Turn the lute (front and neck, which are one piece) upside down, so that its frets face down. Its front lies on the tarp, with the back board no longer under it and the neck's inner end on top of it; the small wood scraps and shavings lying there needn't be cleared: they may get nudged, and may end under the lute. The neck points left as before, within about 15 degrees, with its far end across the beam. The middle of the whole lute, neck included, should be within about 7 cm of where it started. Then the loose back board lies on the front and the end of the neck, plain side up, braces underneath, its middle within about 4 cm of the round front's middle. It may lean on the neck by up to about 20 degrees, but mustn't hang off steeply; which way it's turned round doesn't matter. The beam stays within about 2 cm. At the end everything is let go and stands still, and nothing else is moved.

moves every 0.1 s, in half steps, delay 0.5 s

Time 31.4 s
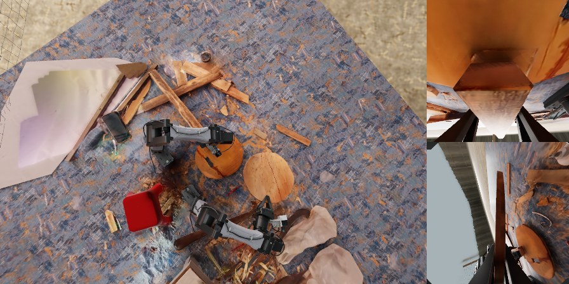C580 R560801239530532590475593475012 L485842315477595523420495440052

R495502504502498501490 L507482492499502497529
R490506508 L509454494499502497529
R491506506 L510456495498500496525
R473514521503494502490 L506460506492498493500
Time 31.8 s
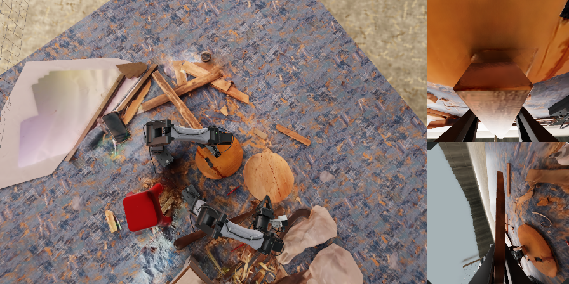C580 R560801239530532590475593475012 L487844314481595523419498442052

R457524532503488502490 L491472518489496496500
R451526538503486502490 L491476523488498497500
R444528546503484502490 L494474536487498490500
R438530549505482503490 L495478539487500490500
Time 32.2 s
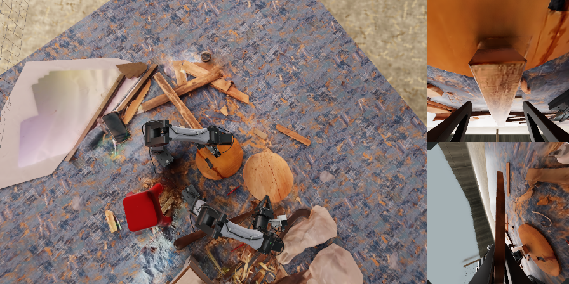C580 R559802239530532590473593476012 L488835315483595527418502443080

R430534551504482505490 L494482545488500488500
R446526540503484502490 L504492533487502490500
R445526537503484502490 L506492532488504488500
R441528539503484502490 L508492533488504486500
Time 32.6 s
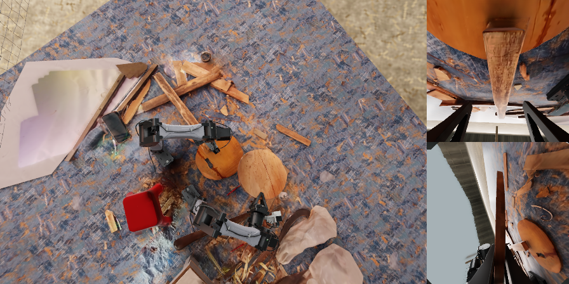C580 R552806244525531592472593476012 L485827320484595527419503442080

R428534545504480505490 L506486541489502484500
R442528538503482502490 L512492531489502484500
R444528534503482502490 L519500519488504486500
R438532533503482502490 L523510512487506487500
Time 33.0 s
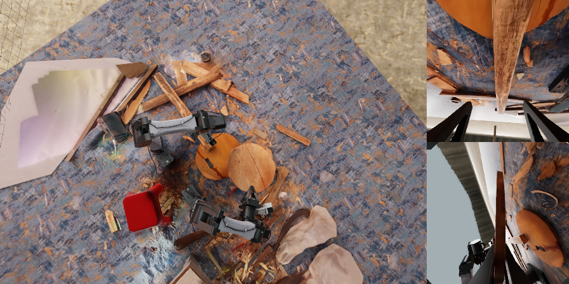C580 R542811250517530594471593476012 L480820328486596526420505440080

R429534537504482505490 L526514511487504487500
R439528531504484505490 L530514509488502486500
R450522526503486502490 L533516504488502486500
R460520520503486502490 L535520500488502486500
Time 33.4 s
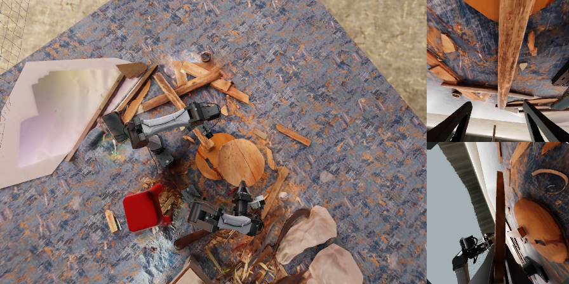C580 R533815256509528596470592476012 L477815334489596527421508439080

R461518518503488502490 L536522498488502486500
R465514516503490502490 L537524497488502486500
R468512514502490504490 L537524497488500486500
R474510512502492504490 L537524497488500486500
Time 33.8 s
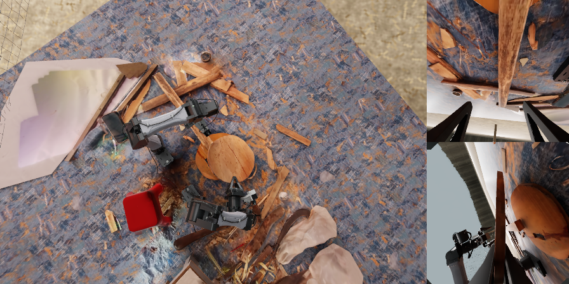C580 R523819261501526597469592476012 L475813336489596526420507440080

R477508512502492504490 L537522497490500485500
R478508510502494504490 L537522497492500486500
R479506508502494504490 L533520499496500488500
R478506510503494507490 L525518501497500493500
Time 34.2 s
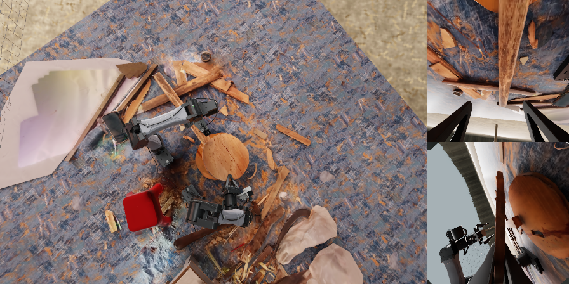C580 R518822264497525597470592475012 L475813336489596526420507441080

R481504508503494507490 L517516503
R484504507503494507490 L508512502
R490502505503496507490 L502506501
R490502505503496507490
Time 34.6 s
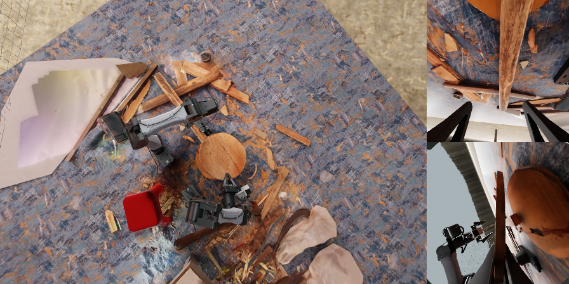C580 R515823265495525597471592475012 L478814336494597522420509440080

R491502504503496507490
R491500504502498508490
R491500504502498508490
R492500502501498510490
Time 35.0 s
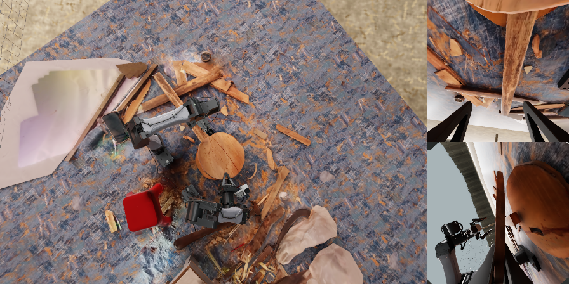C580 R514823265494524597472593475012 L480816336495598521420509440080

R495500501502500508490
R496498500502500508490
R496496500
R497496501
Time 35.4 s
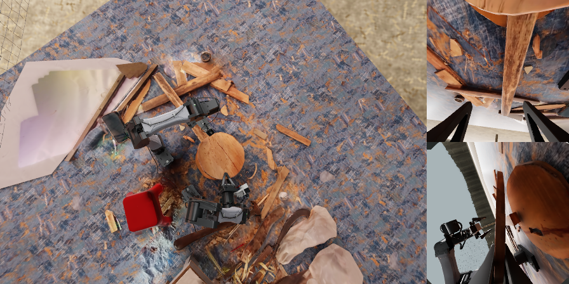C580 R514824265493524597473593475012 L480816336495598521420509440080

hold
hold
hold
hold
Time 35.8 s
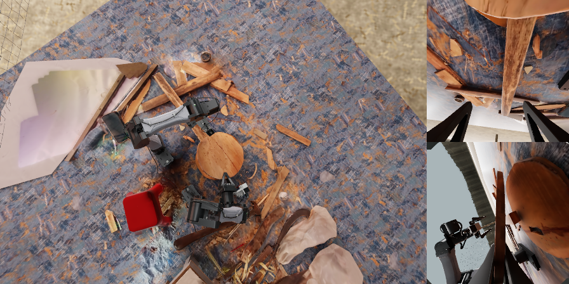C580 R513824266492524597471592475012 L480816336495598521420509440080

hold
hold
R502508501
R502518501502498501490
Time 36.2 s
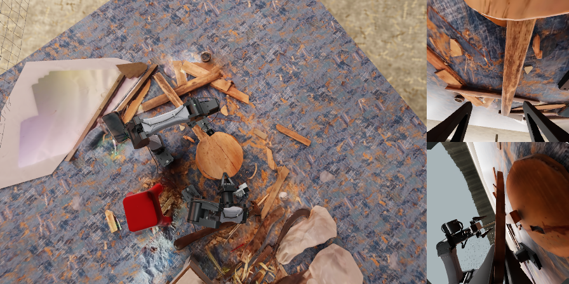C580 R513824266492523597469592475012 L480816336495598521420509440080

R501538503
R501554505503494499490
R501564505497492486490
R505566503491490476490
R505564503479488462490
R505564503470486456490
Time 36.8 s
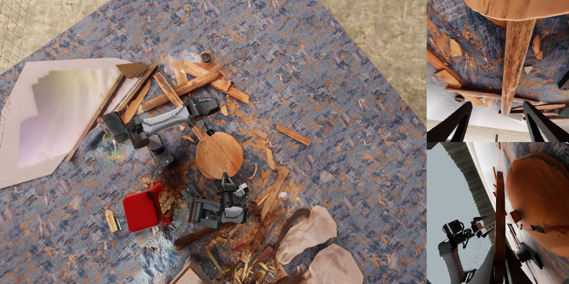C580 R513826266490521597463590477012 L480816336495598521420509440080

R503568502462484451514
R505576496453480446505
R510588487448478443512
R521584480450482444505
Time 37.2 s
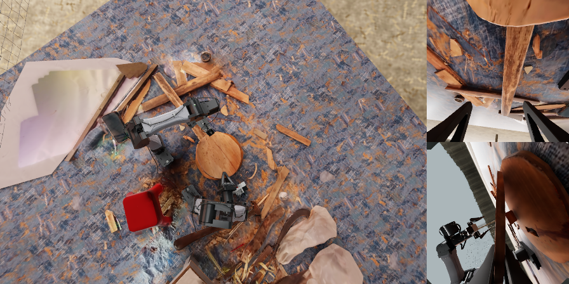C580 R512832267489522597467591476012 L480816336495598521420509440080

R530570462457488451511
R536556447466490456507
R538542434472492462507
R534530425476492469500
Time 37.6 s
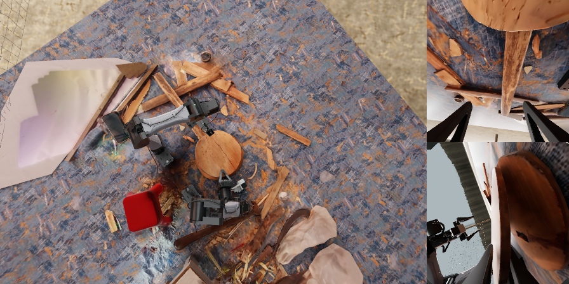C580 R509837269486533593483592464020 L480816336495598521420509440080

R528500423479488473500
R517476421480484479500
R505456426479482480500
R494444429479480488500
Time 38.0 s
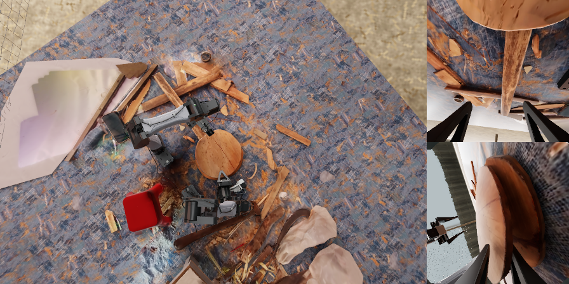C580 R511842264490544589493589455034 L480816336495598521420509440080

R484458446480478490515
R481474458480478490515
R477498472481480493508
R482512475480482490500
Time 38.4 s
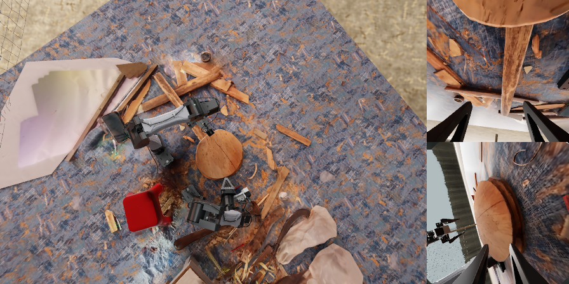C580 R517835254496545589497589455034 L480816336495598521420509440080

R489518475478484489500
R494522475478484487500
R495524474478484487500
R497524475476486486500
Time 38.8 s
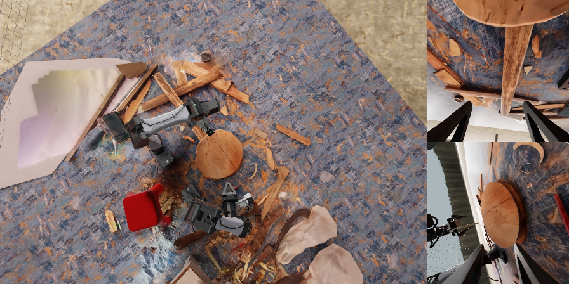C580 R516828251494544589497590455049 L480816336495598521420509440080

R498524476479486488500
R498522480483488490500
R499522486487492494500
R499518490490494497500
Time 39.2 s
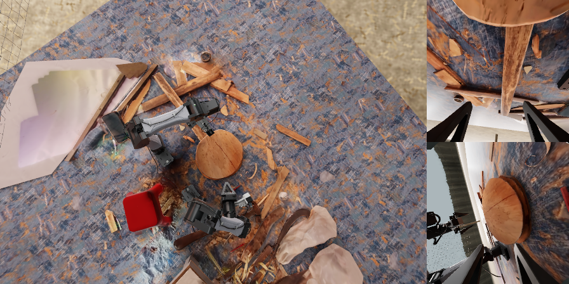C580 R515827251492544589498589455049 L480816336495598521420509440080

R500512493495498497500
R499506497
hold
hold
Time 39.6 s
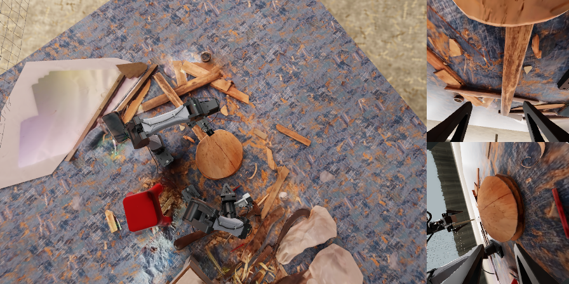C580 R515828249490550586504586450049 L480816336495598521420509440080

hold
hold
hold
hold
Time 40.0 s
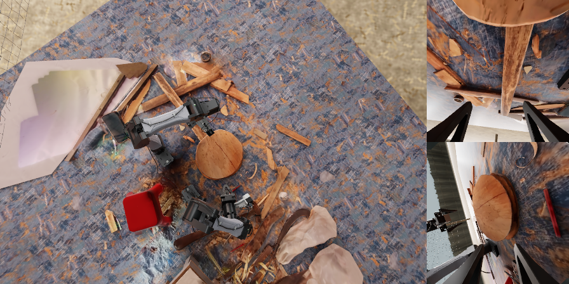C580 R515830248490553584506585447049 L480816336495598521420509440080

hold
hold
hold
hold
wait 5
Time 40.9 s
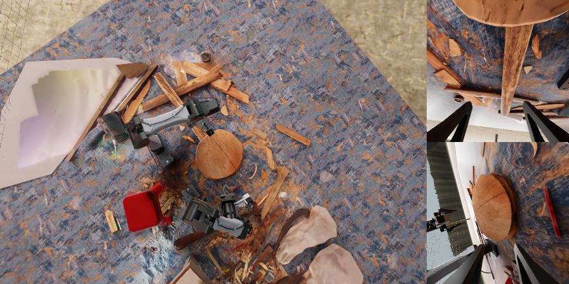C580 R515830248490553584506585447049 L480816336495598521420509440080

hold
hold
hold
hold
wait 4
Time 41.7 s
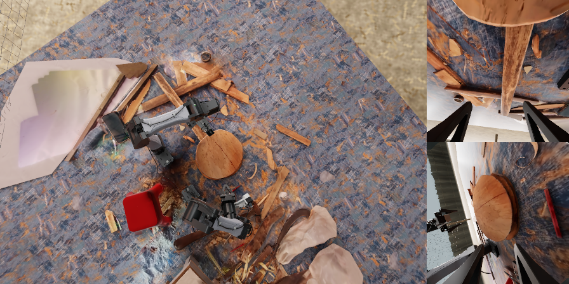C580 R515830248490553584506585448049 L480816336495598521420509440080

done
